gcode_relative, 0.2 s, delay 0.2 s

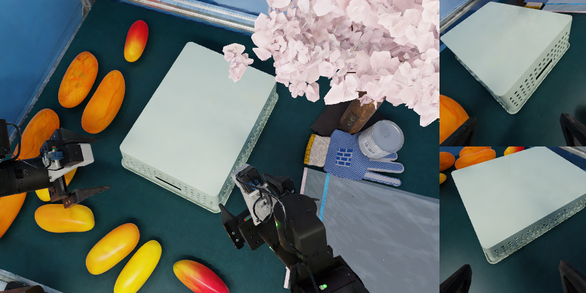R 319 8 129, 51 63 -58, 79 -61 3, 91. L 291 302 116, 58 -61 -54, -80 -56 -21, 91. Camera 161 6 762, 35 11 -93, 31 -95 0

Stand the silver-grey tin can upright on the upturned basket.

T1 G91 G1 X16.2 Y-24.2 Z6.4 A1.2 B-1.1 C0.7 S91.8
T2 G91 G1 X0.4 Y-0.4 Z0.2 A0.1 B0.0 C-0.1 S91.4
